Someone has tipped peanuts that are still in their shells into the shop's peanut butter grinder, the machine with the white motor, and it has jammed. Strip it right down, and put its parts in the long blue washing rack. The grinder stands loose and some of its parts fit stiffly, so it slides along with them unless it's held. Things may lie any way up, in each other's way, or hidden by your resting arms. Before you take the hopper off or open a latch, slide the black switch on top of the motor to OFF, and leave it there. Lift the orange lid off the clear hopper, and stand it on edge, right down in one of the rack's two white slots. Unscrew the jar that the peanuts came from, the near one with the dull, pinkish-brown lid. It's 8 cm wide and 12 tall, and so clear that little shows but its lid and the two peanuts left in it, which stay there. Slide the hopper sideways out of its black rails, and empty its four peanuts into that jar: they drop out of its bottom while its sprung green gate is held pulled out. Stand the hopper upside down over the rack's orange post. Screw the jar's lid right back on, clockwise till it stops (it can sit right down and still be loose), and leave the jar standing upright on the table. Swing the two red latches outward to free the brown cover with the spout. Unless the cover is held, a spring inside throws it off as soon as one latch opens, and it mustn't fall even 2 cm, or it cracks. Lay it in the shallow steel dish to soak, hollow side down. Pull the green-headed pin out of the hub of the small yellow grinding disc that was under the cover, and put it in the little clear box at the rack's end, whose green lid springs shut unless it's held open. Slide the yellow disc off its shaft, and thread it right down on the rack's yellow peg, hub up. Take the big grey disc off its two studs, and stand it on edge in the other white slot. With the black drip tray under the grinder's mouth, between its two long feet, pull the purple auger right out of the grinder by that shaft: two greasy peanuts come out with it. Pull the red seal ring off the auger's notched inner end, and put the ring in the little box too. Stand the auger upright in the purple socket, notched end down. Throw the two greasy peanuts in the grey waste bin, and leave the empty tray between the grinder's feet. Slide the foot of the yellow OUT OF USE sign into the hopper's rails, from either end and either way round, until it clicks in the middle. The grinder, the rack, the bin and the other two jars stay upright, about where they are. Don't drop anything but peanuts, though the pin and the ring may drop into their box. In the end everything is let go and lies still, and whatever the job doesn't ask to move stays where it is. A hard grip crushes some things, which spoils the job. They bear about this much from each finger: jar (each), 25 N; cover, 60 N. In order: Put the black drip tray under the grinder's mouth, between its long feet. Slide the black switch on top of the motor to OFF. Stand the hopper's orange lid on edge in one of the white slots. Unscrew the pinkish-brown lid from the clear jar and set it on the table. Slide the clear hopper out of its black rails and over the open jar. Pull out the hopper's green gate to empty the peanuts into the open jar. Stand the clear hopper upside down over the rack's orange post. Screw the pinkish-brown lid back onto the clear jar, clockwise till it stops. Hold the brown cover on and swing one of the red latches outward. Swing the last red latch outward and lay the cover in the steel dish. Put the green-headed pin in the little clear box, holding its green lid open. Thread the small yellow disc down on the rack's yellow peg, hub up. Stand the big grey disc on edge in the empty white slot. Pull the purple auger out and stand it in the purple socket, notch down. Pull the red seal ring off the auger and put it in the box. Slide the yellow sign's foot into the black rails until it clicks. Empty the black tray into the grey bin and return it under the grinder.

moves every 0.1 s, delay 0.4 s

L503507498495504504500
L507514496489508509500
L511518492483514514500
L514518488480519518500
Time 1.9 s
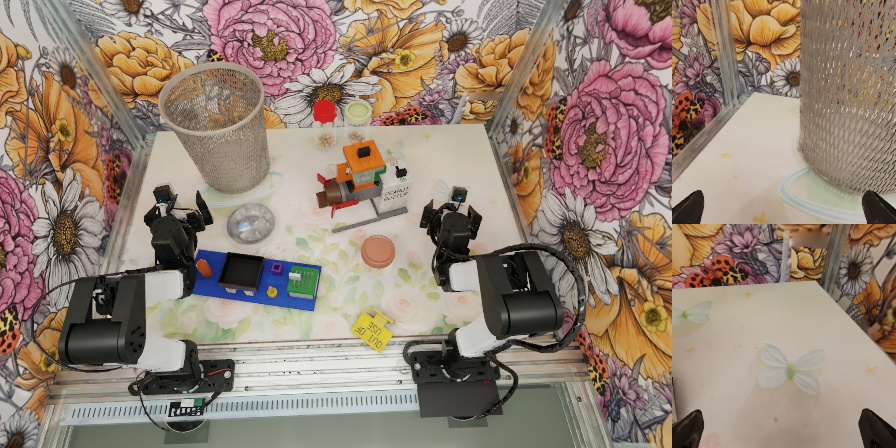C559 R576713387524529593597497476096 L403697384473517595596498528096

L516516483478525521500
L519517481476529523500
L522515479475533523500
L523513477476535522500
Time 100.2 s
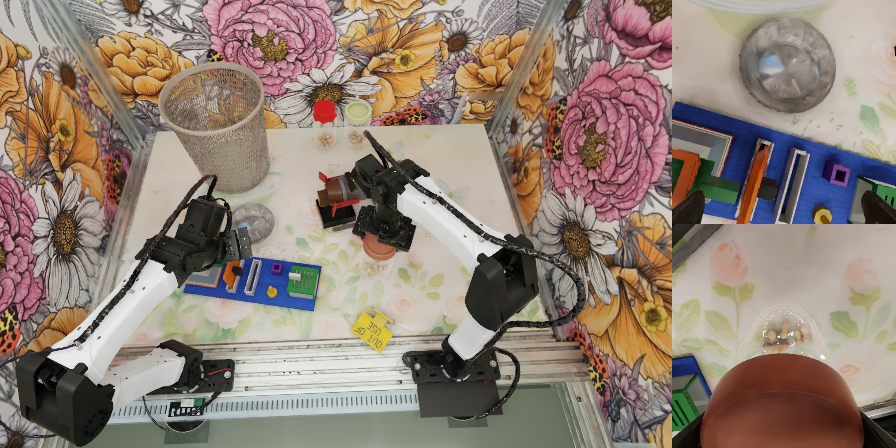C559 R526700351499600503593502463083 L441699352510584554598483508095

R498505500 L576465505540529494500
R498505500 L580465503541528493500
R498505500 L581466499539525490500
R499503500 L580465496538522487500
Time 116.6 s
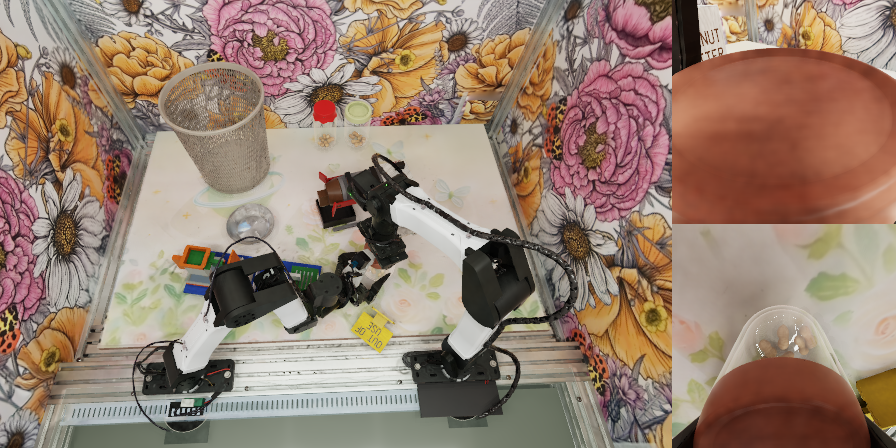C559 R525711351502600501539501408082 L527723351575517564565501424083

R498499498499510502500
R499499498499507501500
R499499498499505501500
R499499498499503501500
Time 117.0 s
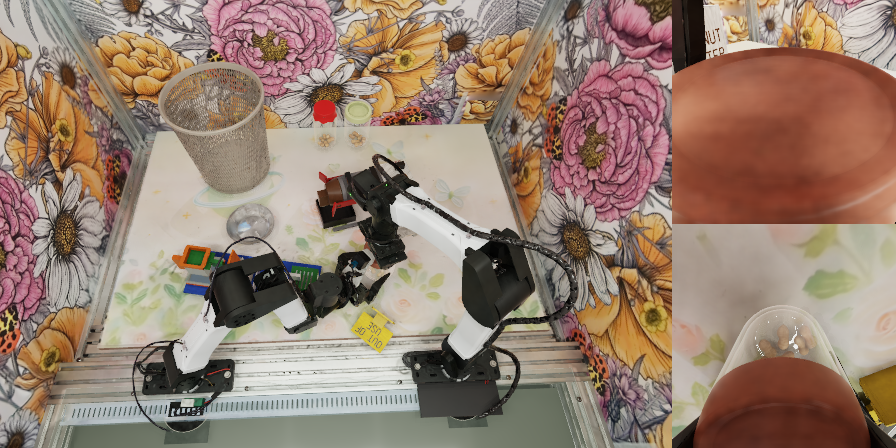C559 R525711351502600502536501407082 L527723351575517564565501424083

R499499498
R499499498
R499500498
R499500497499497500500
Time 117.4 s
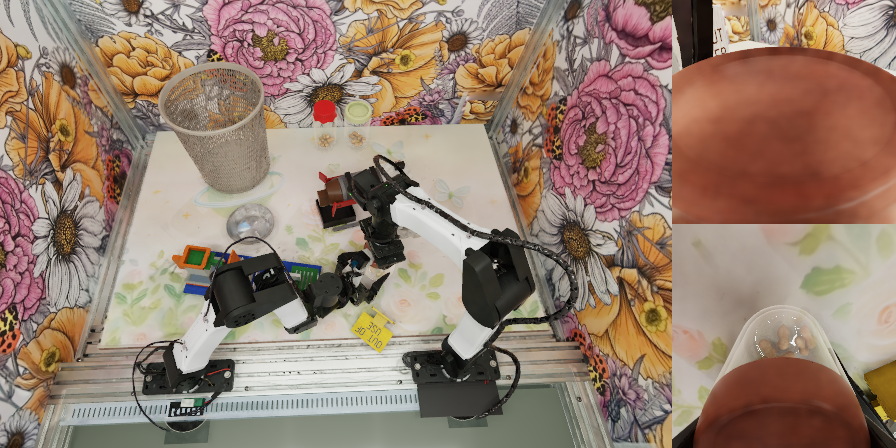C559 R525711352502600502529501404082 L527723351574517565566501424083

R499500497499496500500
R499500497499496500514 L501499500500501499514
R500500497499497500514 L501499500500501499513
R501500499499497499509 L502499499500501499508
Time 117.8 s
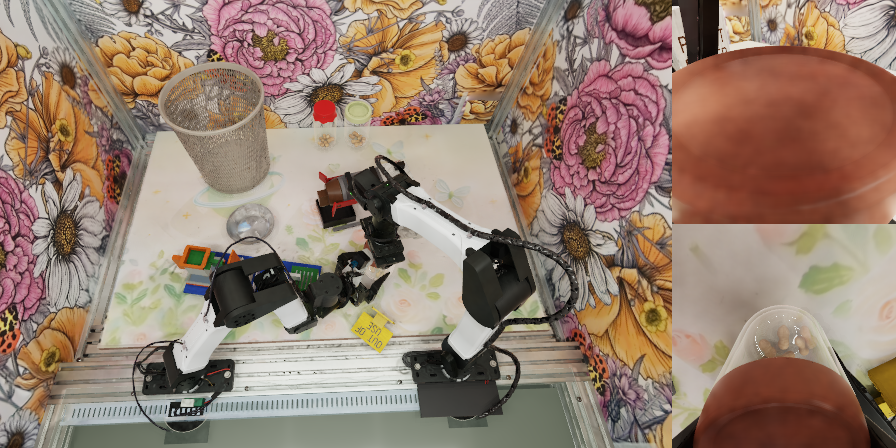C559 R525711352501600502525502403082 L527723351574517565566501425083

R503503502500497498500 L503499498
R503504504501497497500 L503499498
R502505503500498497500 L503499498
R504496500499498496500 L497494492
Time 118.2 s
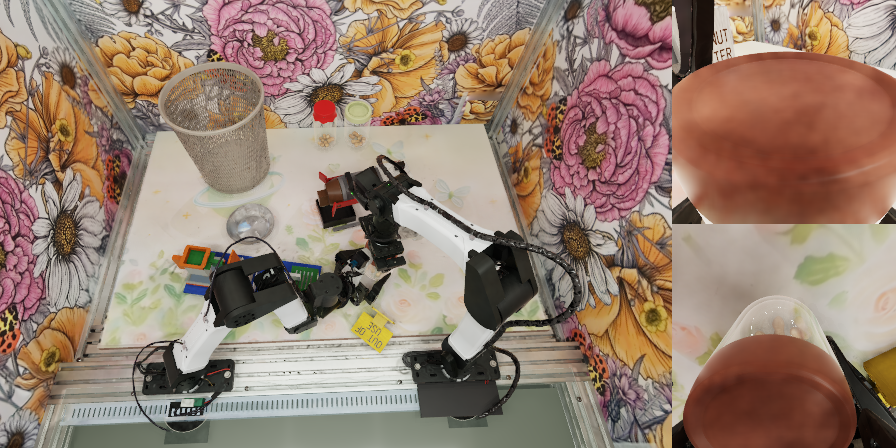C559 R524710351498600500525501403095 L526723351573517566567501426095

R507487497498499495500 L490490487
R505476501500494496500 L482486481500501501500
R503469505503490497500 L477483478
R497471515507479499495 L478479474500504502500
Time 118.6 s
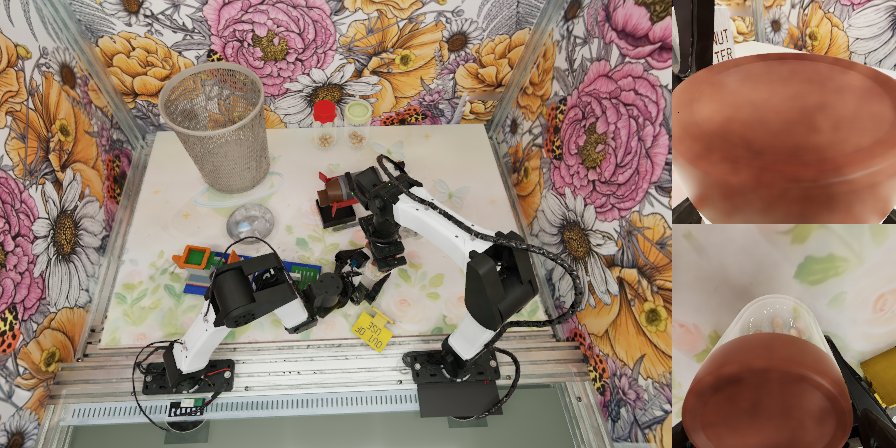C559 R524709350499600500528500404095 L526723352573517566567501426095

R493475522511471499495 L479480471500506504500
R490480528514464499494 L483474474504513506495
R487484533516461498494 L487469477507520508495
R485486537517459497494 L482465497509524508494
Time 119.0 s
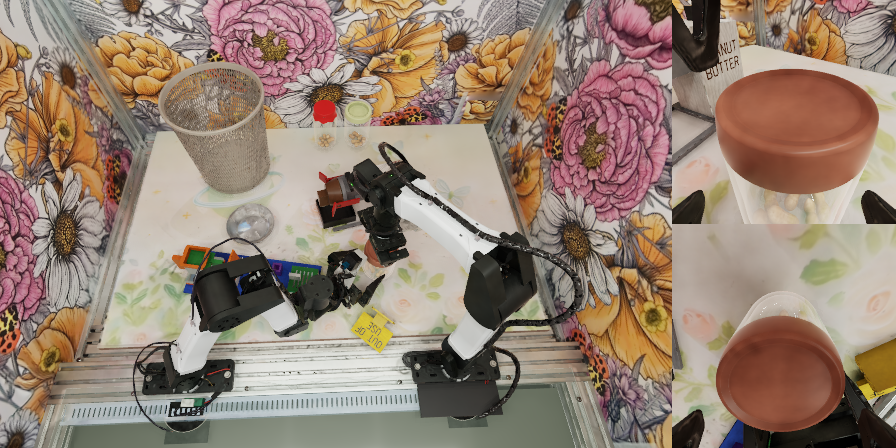C559 R524700353498600504536504407093 L520716347574516565566501425095

R483486541519458497494 L474464516510524508494
R482487544520458497494 L469478539509519510494
R482486545521458496494 L472492548508516513494
R481487547522459496494 L479504555506515515494
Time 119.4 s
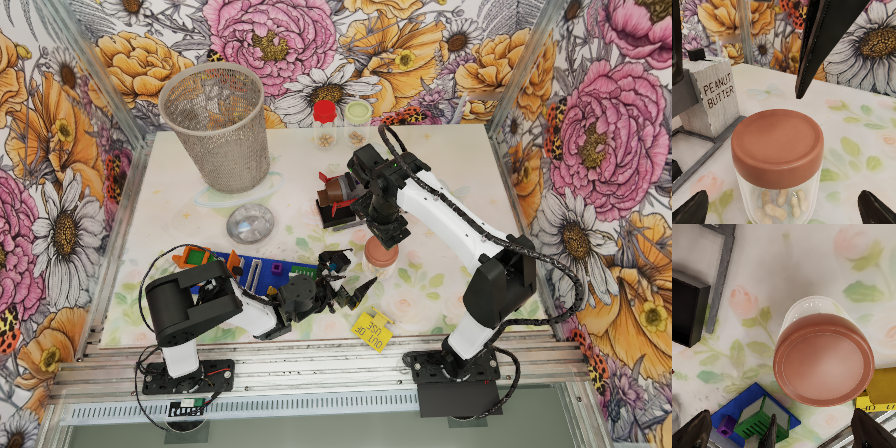C559 R521694358495599513562513423086 L516703342580512558558503419090

R480487549522459495494 L481510558505514515494
R479487550523459495494 L484521557500514513494
R477487550524459495494 L485530554495514512494
R476488550524459495494 L489537544488514508494
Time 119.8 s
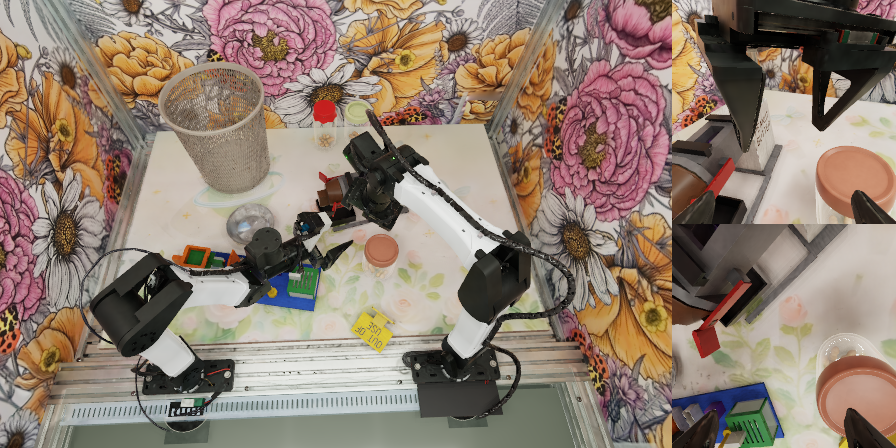C559 R516690368487596526590522462076 L501687364585508553551516416080

R474487550524459496494 L493538535483513504494
R471489551524461497494 L499539518481511501494
R471490550524462497494 L503538506480509500494
R470493547523465498494 L505532497483507500494
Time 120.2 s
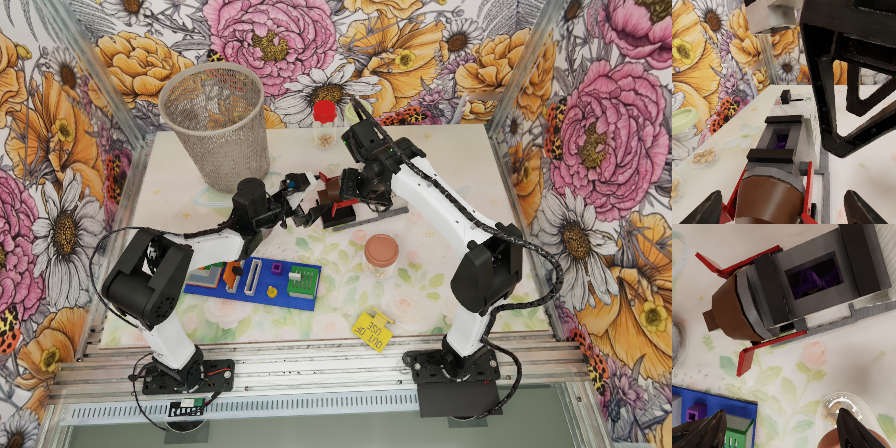C559 R513689378481592535598521498068 L494688385586513549546522414073

R470494544522468499494 L505525496486506500494
R470497541520471501494 L503519497490504500494
R469500539518474502494 L502516498493503500494
R468506536515478504494 L502515498495502501494
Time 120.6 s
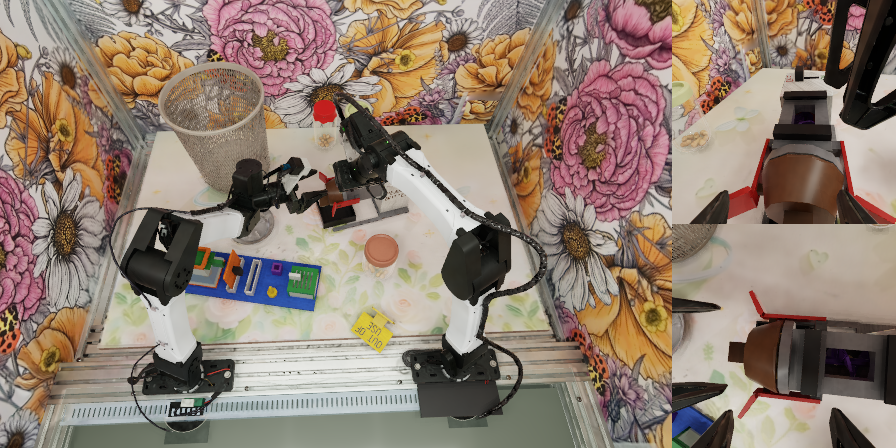C559 R508689390472587541592512537059 L491696394589520541540510409065

R467511533512482506494 L502514498495502501494
R469514526509488506494 L502513498496502501495
R472515521508492505494 L502513498496502501500
R477510516506495505494 L501512498496502501500
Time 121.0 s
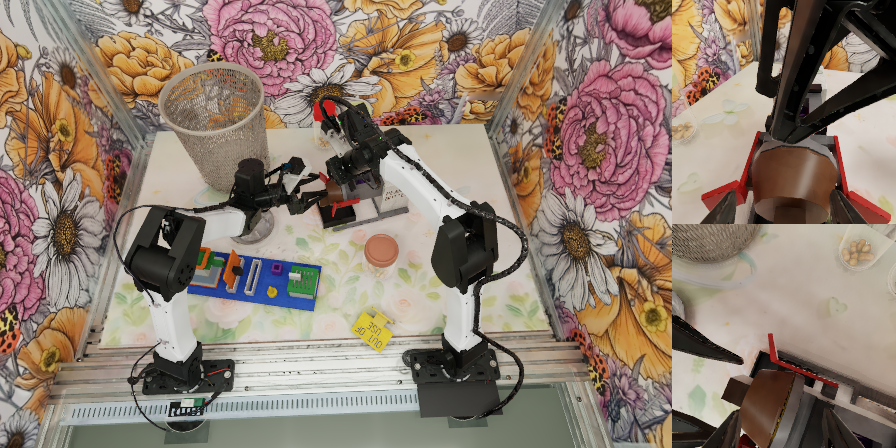C559 R502692399463582543579504561050 L492698394590521538538504408056

R480507513505497504494 L501508498497501501500
R483504509504497504494 L501503499
R486500508504498504494
R488496509505498505494
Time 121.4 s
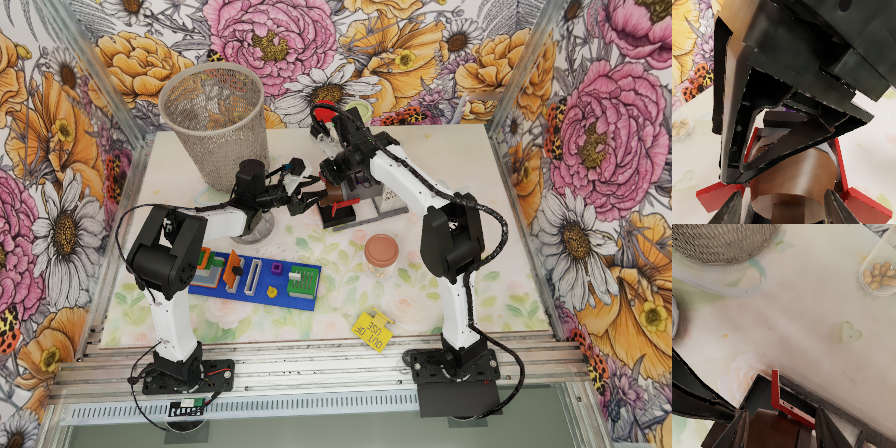C559 R497700405458581542572501569041 L492700394590522537537502407051

R489495509505499505494
R490496508504499505494
R490496507504499504494
R491498506503499504500
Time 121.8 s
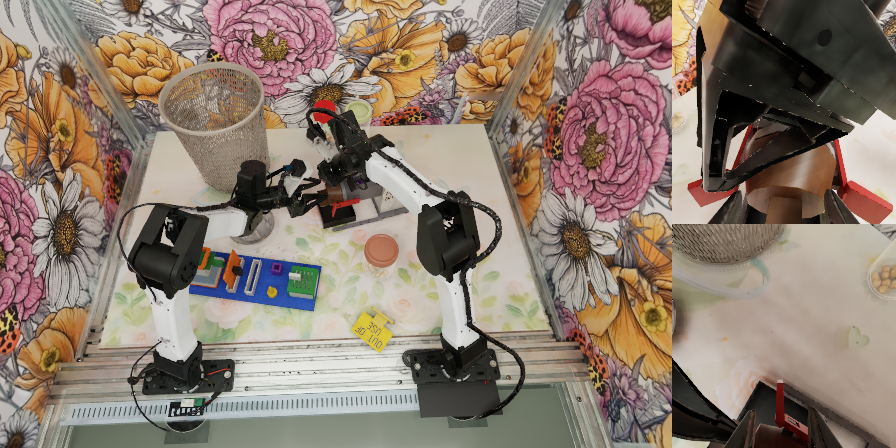C559 R495702405458580542571501570031 L492701393590523536537500407051

R493500504502499503500
R495502502
R498503500
R500503499
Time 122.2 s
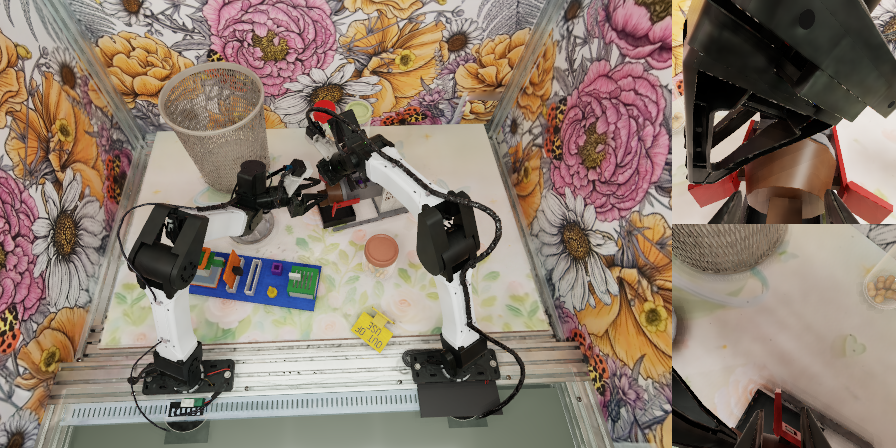C559 R493701407456578544571500571024 L492701393590523536537500407051

R501504498
R502504498
R502503498
R501501499
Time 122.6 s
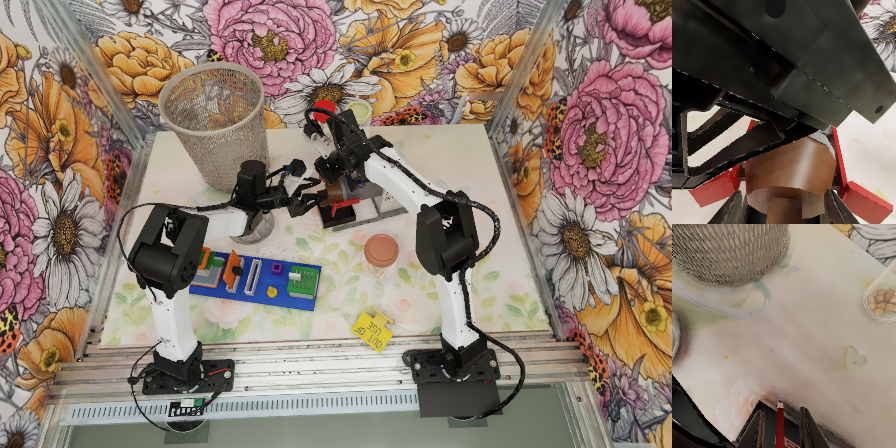C559 R492700408453576545570501571023 L492701393590523536537500407051

hold
hold
L501504499501503500500
L502509498502505500500
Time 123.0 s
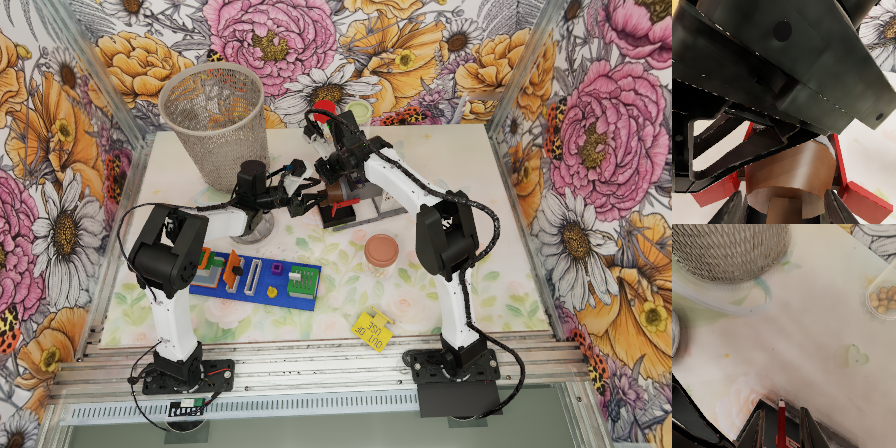C559 R492701407454577545570501571023 L492701393590523536537500407051

L503514498502507500500
L502517499502508500500
L501514501503506499500
L500510503503505499500
L500503502504504499500
L500498502504503499500
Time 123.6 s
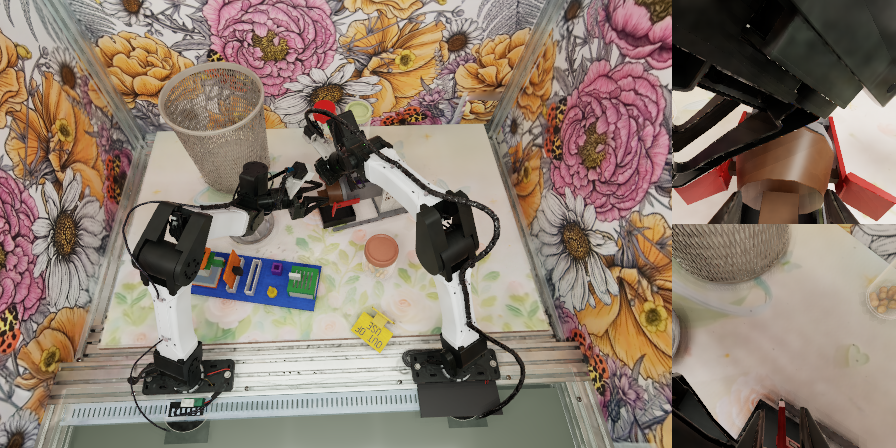C559 R492701407454577545570501571023 L493705393592524532533498406051

L500495501505502499500
L499496501504501499500
L499497501504501499500
L499497501504501499500
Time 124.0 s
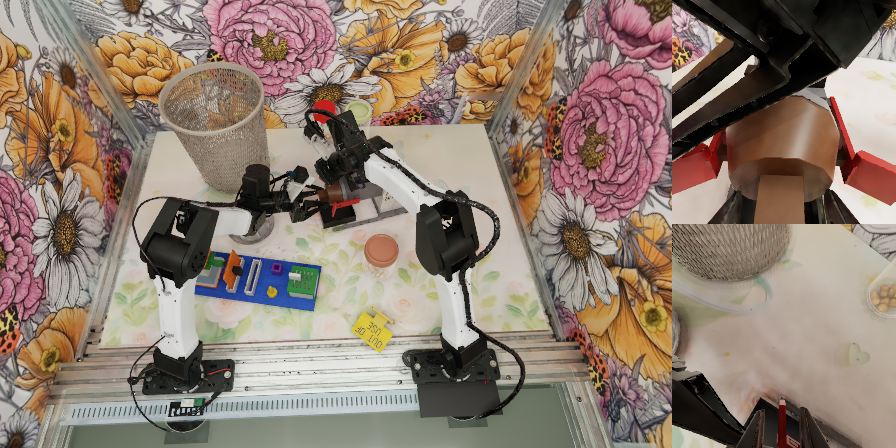C559 R492701407454577544570501571023 L494710393593525528529497404051

L499498501503501500500
hold
hold
hold
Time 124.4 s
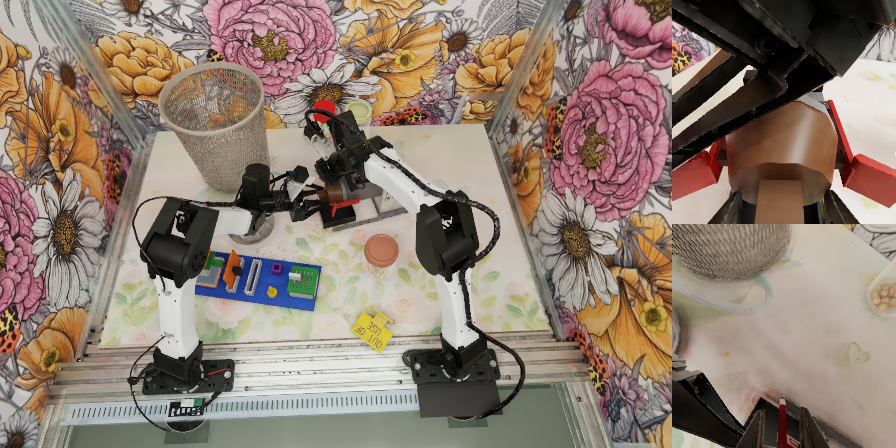C559 R492702407454577544570501571023 L494709393593524527528499404051

hold
L500500500499500500493
L500500500499500500493
L500501500499500500486
